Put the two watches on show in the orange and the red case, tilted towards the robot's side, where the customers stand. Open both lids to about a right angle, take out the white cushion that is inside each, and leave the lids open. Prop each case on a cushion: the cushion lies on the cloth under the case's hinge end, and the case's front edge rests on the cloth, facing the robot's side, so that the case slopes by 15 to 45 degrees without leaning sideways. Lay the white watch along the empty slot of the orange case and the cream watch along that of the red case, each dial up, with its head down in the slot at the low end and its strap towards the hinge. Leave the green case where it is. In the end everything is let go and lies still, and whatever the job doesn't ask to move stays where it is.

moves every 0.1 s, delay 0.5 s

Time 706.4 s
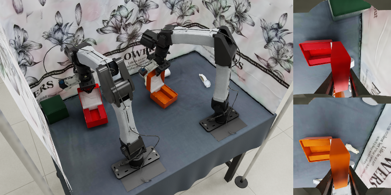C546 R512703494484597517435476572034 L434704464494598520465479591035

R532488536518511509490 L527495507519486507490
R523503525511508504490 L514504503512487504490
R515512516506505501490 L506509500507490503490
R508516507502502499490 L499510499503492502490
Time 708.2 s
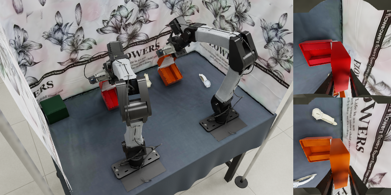C546 R530697522469581550459441569034 L457698476468577555461436566035

hold
hold
hold
hold
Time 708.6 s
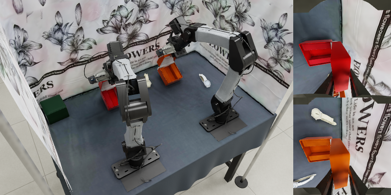C546 R530697522469580550459441569034 L456698476467576555461436566035

hold
R500500500501500501530 L500500500500500500530
R500500500501500500530 L500500500500500500530
R500501499500500500524 L500500500500500500524
R501507498
R500508499497500498500
R500508499
R503500494 L503494494
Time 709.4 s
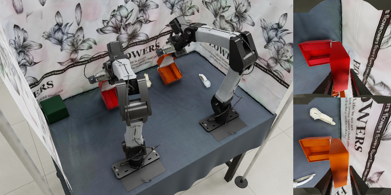C546 R530695523467578553460438568062 L456697476467576556461435565063

R505492490 L506488489
R506481487 L509478485
R506468487503500503500 L511469485
R510465489503506507500 L516467494502506503500
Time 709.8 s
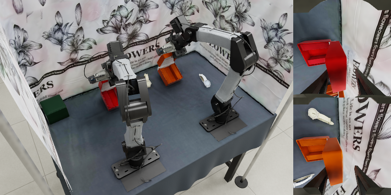C546 R530695523468578553460438568063 L456697476467576556461435565063

R515470490501512509500 L521469501500511505500
R523488493496523511500 L529479516495523509500
R530502496492532514500 L535486527491532513500
R537516497489538515500 L538496535488538515500
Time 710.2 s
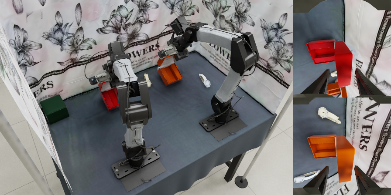C546 R533696518472583548457444571063 L458696472468579553461438568063

R539524495486540515500 L540505536485541516500
R538525495486541516500 L540511535485543516500
R537523495487541517500 L540514535486544516500
R537523494487541517500 L539521533486545516500
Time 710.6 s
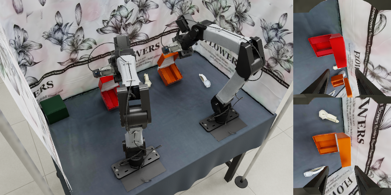C546 R540690515473581551475442578063 L468687475473578557479438575063

R535523493487540517500 L539526531485545516500
R534523493486540518500 L537531529485546516500
R532524492486539519500 L536533528485546516500
R530524493487539519500 L534535526486546516500
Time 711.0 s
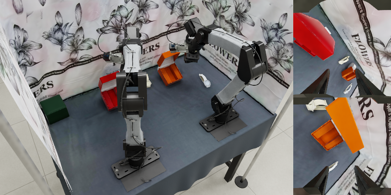C546 R555699514484586549518454587063 L480690486483583553522451584063

R529526492486538519500 L533536527486546515500
R527528494486538518500 L531537525486546515500
R525531495486538518500 L529539525486546515500
R513532499490527514500 L521537520490535511500
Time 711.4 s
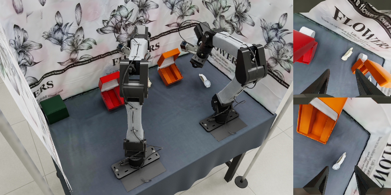C546 R570708513492590543560470575063 L491700496490589544564472572063

R503530504494517511500 L514535517493524506500
R497520503496508507500 L507521510497514503500
R496511500497504505500 L505509508499508500500
R496504500499502504500 L504502505500505499500
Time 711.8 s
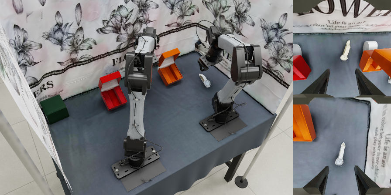C546 R582717511494594533589490545063 L500713504493594532592494539063

R496503501500501503500 L504501505500503499500
R497503500500501503500 L504502504
R497502501 L504503504
R497501500 L503504502
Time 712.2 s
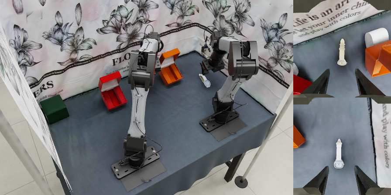C546 R584724512492595529594498533063 L503721507493596528598502521063

R498501500 L503505501
L502502500
hold
hold
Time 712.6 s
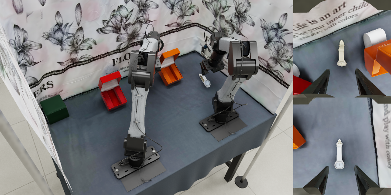C546 R584724512491595530595499532063 L503720508493595529598502519063

hold
R498509504 L497506505
R496516507 L493513511501499499500
R495522506 L493520512
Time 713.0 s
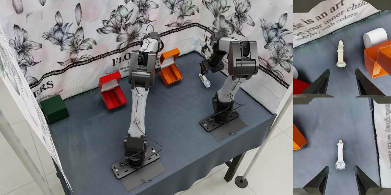C546 R583724512490595530595500532063 L503722508493596528598501518063

R495521504 L494524509
R494518504 L492522506
R494516504498500499500 L492521504
R494513503 L492519502
R495511502 L492518499
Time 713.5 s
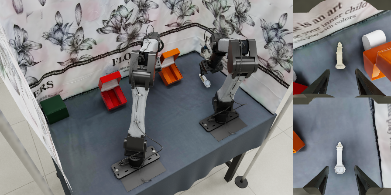C546 R583729514489595531595501531063 L504724511495595529598500518063

R497506501 L493515497
R498503500 L493511496
L493511495
L493510495
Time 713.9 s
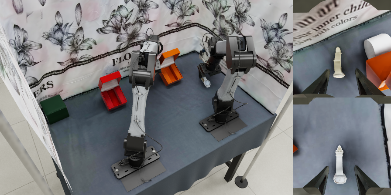C546 R581734516489595529595502530063 L504729514495595531598499518063

L493510495
L493511495
L494510495
L496508495
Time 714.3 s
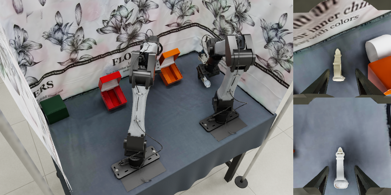C546 R581736517489595529596502529063 L503730515495595531598499518063

L499504497
hold
hold
hold
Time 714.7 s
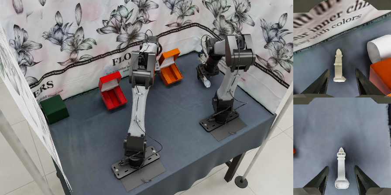C546 R580736516489595529595502530063 L502732514495595530598500518063

hold
R500500500500500500460 L500499500500500500460
R500500500500500500460 L500499500500500500460
R500500500500500500460 L500499500500500500460
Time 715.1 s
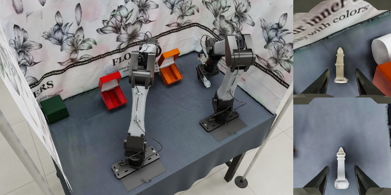C546 R580736516490595529595501530063 L502733513495596528598500519063

R500500500500500500476 L500499501500500500476
R500500500500500500486 L500499501500500500485
R500500500500500500487 L500499501500500500486
R500500500500500500487 L500499501500500500487
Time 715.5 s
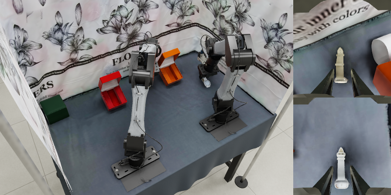C546 R580736516490595529595501530024 L502733513495596528598500519024

R500500500500500500488
R500487500 L500490500
R500474500 L500481500
R498453502 L499471497
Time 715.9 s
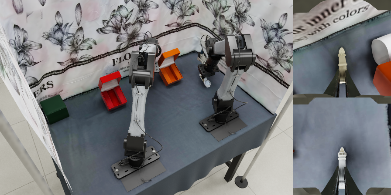C546 R580736516490595529595501530013 L502733513495596528598500519014

R496433511507500500490 L499462496504500499490
R494416516510500501490 L498454487505500499490
R493410513509500501490 L497442482507500499490
R492408511508501501490 L495435471508500499490
R491407509508501501490 L493438464507500499490
R488408506509501501490 L486453457509499501490
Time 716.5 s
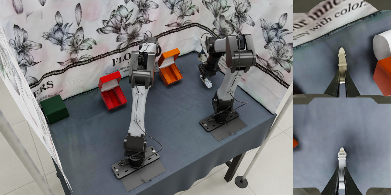C546 R580728513490597521595503531013 L501732510494597522598502518013

R485411503509501501490 L481466454511497503490
R472423497515499505490 L475477453517494505490
R461431493521498508490 L472482455521492508490
R448459482524497511490 L467488454524489510490
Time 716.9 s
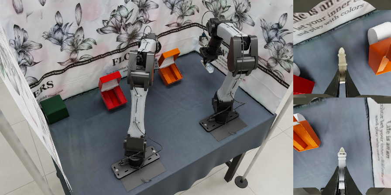C546 R578701513490597523595502531013 L500718502494597526598501518013

R442478476527498513490 L464493456526487512490
R453516473525500513490 L461499456527485512490
R468547478521502512490 L460503456526484512490
R487567486519503510490 L458506457526484512490
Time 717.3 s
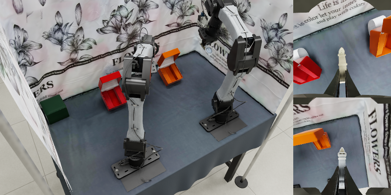C546 R568677513486593534593501536013 L495712487492591540598500521013

R496572491520502509490 L456507459526484512490
R500571496521501508490 L457507467522485511490
R500571499521499507490 L458507474517487511490
R497562508517499503490 L463505485512490509490
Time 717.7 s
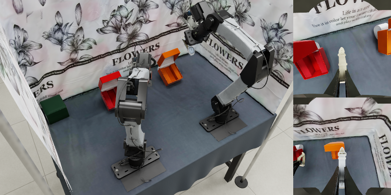C546 R547675508467575558589503546013 L487713476480576562596501529013

R493552514513499500490 L468504492509493508490
R489530521507499496490 L477501503504497505490
R490518523501499493490 L485503509
R494500518502499496490 L494500509
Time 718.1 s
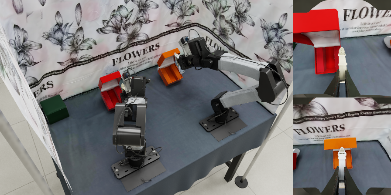C546 R541703506454547575587506549013 L473717465462549578589498545013

R494486514504499500490 L498497507
R496486509504499501490 L501495504
R496486509504500501490 L501494503
R497486509503500501490 L501494503
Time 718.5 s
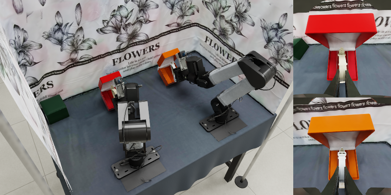C546 R537719511454541578587502550013 L463718464453541578586500551013

R497486508503500501490 L501494503
R497488507503500501490 L501494503
R498493503 L500494503
R499496501 L500494503
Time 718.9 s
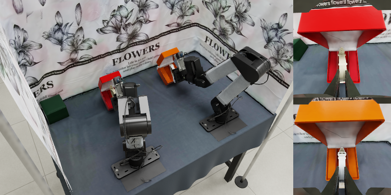C546 R536718512454541579586501550013 L462718465453542578586501551013

R500497501 L500494502
R500498500 L499495501
L499496501
L499496500
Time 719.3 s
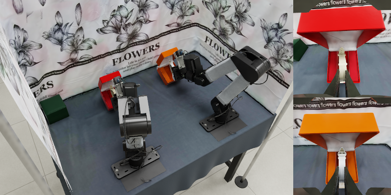C546 R536716514454539580586500550013 L463718465454542578586501550013

L499497500
L499498500
hold
hold
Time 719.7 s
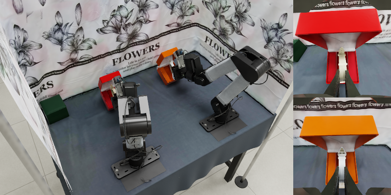C546 R536715514454538580586500550013 L463718466455541579587501550013

hold
hold
R497507505499499500490 L498505503501502499490
R494515509499498499490 L496511505501504498490
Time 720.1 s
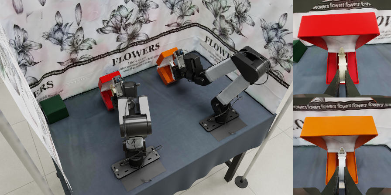C546 R536715514454538580586500550013 L463717466455541579587500550013

R492521512498498498490 L497520505499506497490
R493524510497497496490 L501527503497507496490
R494519508498498497490 L503527501496507496490
R495514506499498498490 L504528498495507497490
R497510504 L505524495495506498490
R499507502 L506522493494504498490
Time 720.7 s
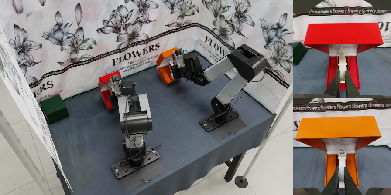C546 R534718517453538580586500551013 L460716468455537581587497550013

R500504501 L506520492494503498490
R500504501 L505518492495502499490
R500504501 L505518491495502499490
R500504501 L504518491495501499490
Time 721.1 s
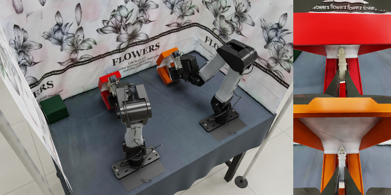C546 R533722519452540578585499552013 L459718471459536584589494546013

R500504500 L503514493496501499490
R501504500 L502508496
R501504499 L501503498
R501504499 L500502499
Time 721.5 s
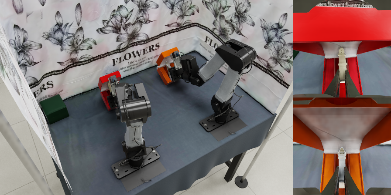C546 R532722519452540578585499553013 L459720471461537584590494544013

R501504499
R501503499
R501503499
R501503499
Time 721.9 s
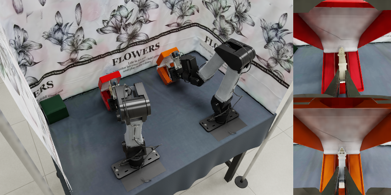C546 R532722520452540578585499553013 L460723469462540583590495543013

R501503499
R501503499
R501503499
R501503499
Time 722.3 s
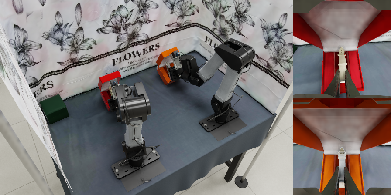C546 R532722520452540578585499553013 L460724469462540583590495543013

R501503499
R501502499
R501502499
R501502499
R501502499
R501502499
R501502499
R501502499499500499515 L500500500500500500514
R501502499499500499515 L500500500500500500514
R500500499500500500511 L500500500500500500511
R500499500
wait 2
R503495495 L503495495
R506490490 L506490490
R509483485 L508482485
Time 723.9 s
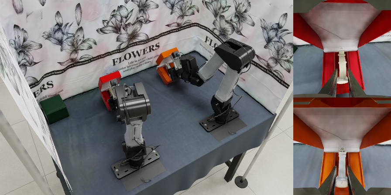C546 R532723520452541578585499553026 L460724469462540583590495543026

R509475482502500502500 L509475484
R509467481504500504500 L511473480503500500500
R509462480506500505500 L511473477503499500500
R509465481506501505500 L509472478504498501500
R508467484505501505500 L508474481504498501500
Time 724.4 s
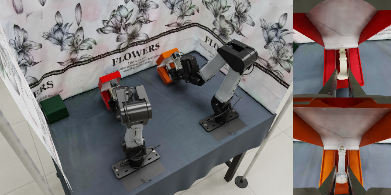C546 R535723516454546576585498553026 L461723466463543582590496543026

R509466483504502505500 L509471480503498500500
R510459482504502506500 L510463480504498500500
R508448484506502508500 L510450483508497500500
R506440487508503510500 L508443486510497501500
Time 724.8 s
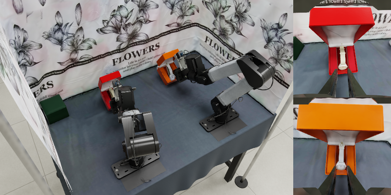C546 R539716509453546575584497554026 L465716458464543583591496542026

R504445489508503510500 L506450487508496500500
R504451491507503510500 L504458487507496500500
R502463497505503509500 L501467492507495500500
R500470501505503508500 L498475496507495499500
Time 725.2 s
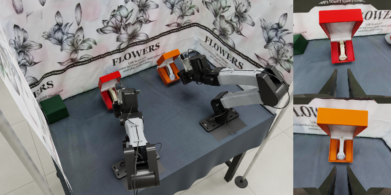C546 R545712500455550574583495555026 L470711449465546582591498540026

R498476502505503508500 L496481497505496499500
R498478502504502507500 L497483498505497499500
R498478502504502507500 L498482499505498499500
R498478502504502507500 L499482499505498499500
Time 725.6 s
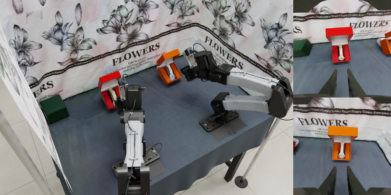C546 R547702496453546575584496555026 L473702446465543583592498540026

R498482502504501506500 L499486499504498500500
R498489501503501504500 L499493499
R498494501 L499498499
R499496500
